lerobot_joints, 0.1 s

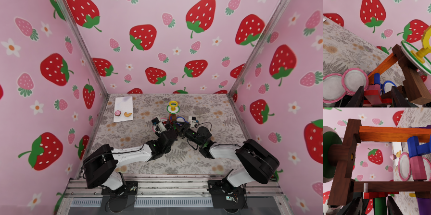R joints 38 87 28 58 -13 88, 311 -19 191, 64 77 -3, 0 -4 -100, 36. L joints -59 86 47 18 -54 -52, 314 39 207, 97 -6 -21, 7 -84 55, 40. Camera -118 62 886, 63 0 -78, -1 -100 -1
{"right_j1.pos": 38.4, "right_j2.pos": 87.4, "right_j3.pos": 27.5, "right_j4.pos": 58.2, "right_j5.pos": -13.0, "right_j6.pos": 87.6, "right_grip.pos": 38, "left_j1.pos": -59.4, "left_j2.pos": 86.2, "left_j3.pos": 46.9, "left_j4.pos": 17.7, "left_j5.pos": -54.3, "left_j6.pos": -51.8, "left_grip.pos": 41}

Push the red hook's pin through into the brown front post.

{"right_j1.pos": 38.3, "right_j2.pos": 85.5, "right_j3.pos": 25.1, "right_j4.pos": 57.4, "right_j5.pos": -13.3, "right_j6.pos": 87.0, "right_grip.pos": 37, "left_j1.pos": -60.9, "left_j2.pos": 84.7, "left_j3.pos": 46.3, "left_j4.pos": 16.0, "left_j5.pos": -55.8, "left_j6.pos": -52.9, "left_grip.pos": 41}
